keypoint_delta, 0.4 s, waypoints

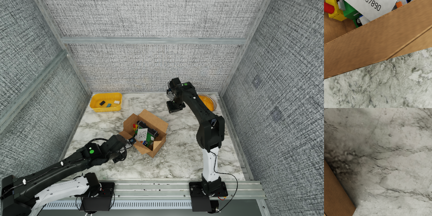R 68 687 536, -20 96 18, 91 11 40, 31. L -217 730 307, 14 83 54, 53 40 -75, 0. Camera 873, 0 78 63, 100 0 0

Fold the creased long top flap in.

R500500499504501502496499499 L494501505502500499502501499
